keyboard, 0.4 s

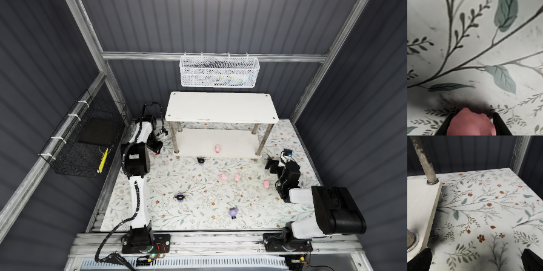R 405 789 493, 14 31 94, 99 0 -15, 94. L -280 869 593, 0 100 -1, 83 -1 -56, 41. Camera 885, 1 77 64, 100 -1 0

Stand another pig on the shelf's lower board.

L> f1 s1 x7
